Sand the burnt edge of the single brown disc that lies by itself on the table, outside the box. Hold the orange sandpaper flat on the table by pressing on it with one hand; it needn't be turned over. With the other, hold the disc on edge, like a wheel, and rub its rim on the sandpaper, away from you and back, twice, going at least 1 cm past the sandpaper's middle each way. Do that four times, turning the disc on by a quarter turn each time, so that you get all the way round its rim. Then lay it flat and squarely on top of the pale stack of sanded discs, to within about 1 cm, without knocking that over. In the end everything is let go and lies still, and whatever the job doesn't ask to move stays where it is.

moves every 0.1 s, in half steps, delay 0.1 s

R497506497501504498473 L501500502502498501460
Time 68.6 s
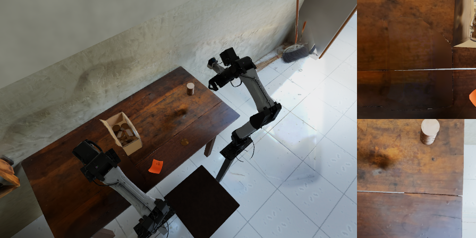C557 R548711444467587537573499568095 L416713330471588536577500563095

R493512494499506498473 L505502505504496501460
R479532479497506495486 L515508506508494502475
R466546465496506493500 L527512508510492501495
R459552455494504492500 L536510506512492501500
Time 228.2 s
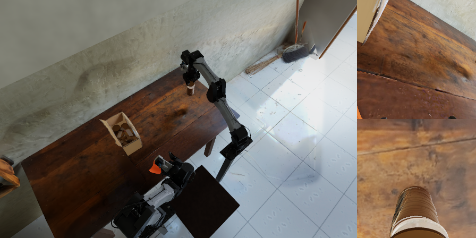C557 R518765493494599509584500554048 L482758360462531587568446549050

R504500493497500497532
R504500493497500497520
R506500493
R506500493
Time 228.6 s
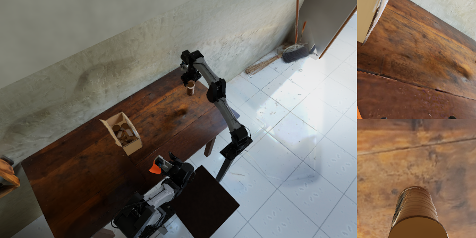C557 R518765493494599509584500554080 L482758360462531587568446549050

R504500493
R504500493
R504500493
R506500493
R504500493
R502496499500500500500
R499490504501500502500
R502478499503500503500
R504466493505500504500
R509448484507498504500
R516428473507500506500
R514398479516500511500
R489374516535500522500
R482398526535500522500
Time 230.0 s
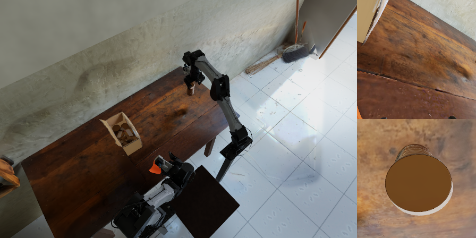C557 R524760483500600500584500554080 L482758360462531587568446549050

R483426524530500519500
R482454528525500515500
R478466533523500515500
R474466540524500517500
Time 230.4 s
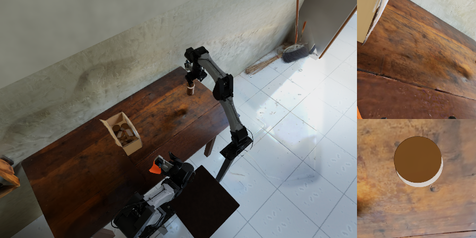C557 R525752481498600503584500554080 L482758360462531587568446549050

R474466540524500517500
R474466540524500517500
R474466540525498515500
R474466540525498515500
R474468540525498515500
R474474540523500515500
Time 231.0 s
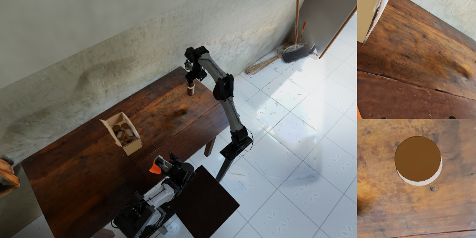C557 R525751481497600504584500554080 L482758360462531587568446549050

R474484540521500514500
R474494540518500511500
R477500537516500511500
R482502528512500508500
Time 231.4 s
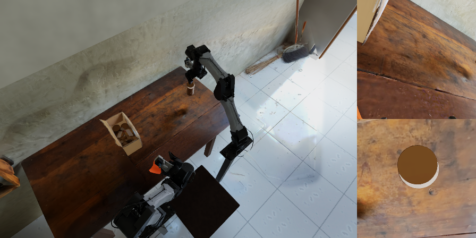C557 R524748483494599510584500554080 L482758360462531587568446549050

R486506521509500505500
R492504512
R496502505
hold
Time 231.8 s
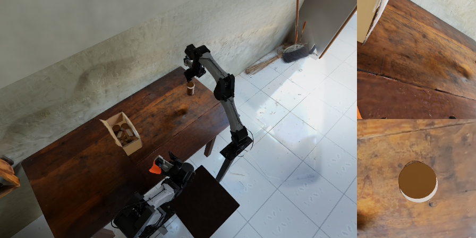C557 R522748487491599514584500554080 L482758360462531587568446549050

hold
R503500497
R503498497
R503498497
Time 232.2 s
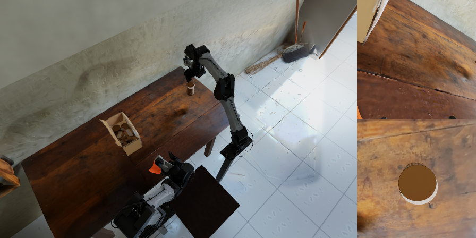C557 R522748487491599515584500554080 L482758360462531587568446549050

R501498496
hold
hold
hold
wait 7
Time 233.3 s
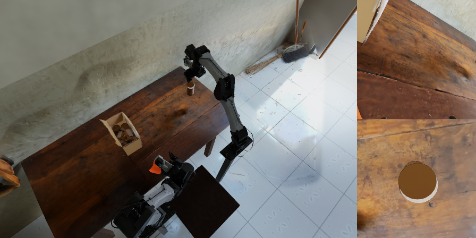C557 R522748486491599514584500554080 L482758360462531587568446549050

hold
hold
hold
hold
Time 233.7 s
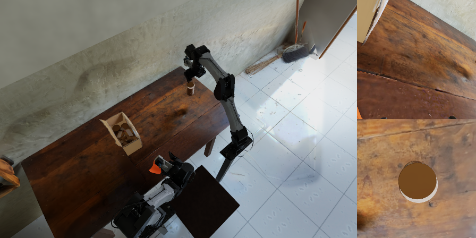C557 R522748486491599514584500554080 L482758360462531587568446549050

done
